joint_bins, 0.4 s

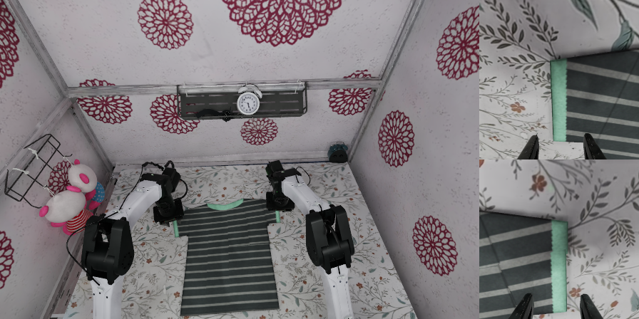R joints 14 133 110 -60 3 18, 466 -196 38, 16 -1 -99, -7 -100 0, 40. L joints -12 130 107 -69 0 -29, 420 211 45, -1 0 -100, 29 -96 0, 40. Camera -61 -44 887, 69 -1 -72, -3 -100 -2

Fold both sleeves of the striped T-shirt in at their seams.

128 131 124 135 128 128 111 128 131 125 135 128 128 112
